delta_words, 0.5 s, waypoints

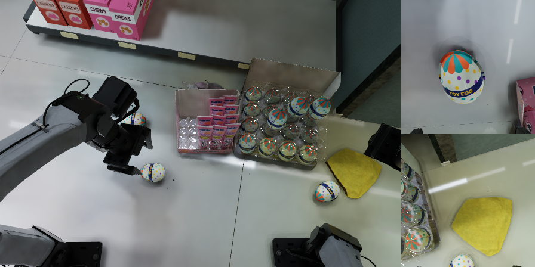R 412 549 207, 25 84 48, 88 0 -47, 66. L -120 686 220, 39 91 -11, 30 -2 95, 70. Camera 785, 3 92 39, 100 -3 0

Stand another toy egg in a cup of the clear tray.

R right 0 open 1 L right 12 down 60 near 13 tipnear 1 ccw 7 open 4
